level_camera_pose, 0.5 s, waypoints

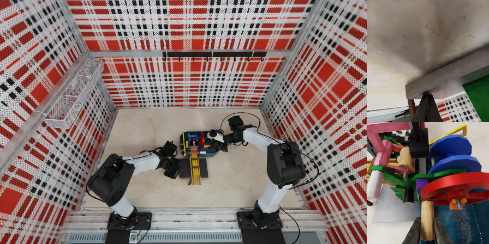R 145 769 465, -81 58 -1, -1 0 100, 16. L -14 860 350, 52 85 0, 41 -25 88, 0. Camera 895, 0 77 64, 100 0 0
R536692366419558499499500600016 L497715337552585500541475588000

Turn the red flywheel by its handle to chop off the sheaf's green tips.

R537701380418558499499501600000 L493720334544589496542483589000
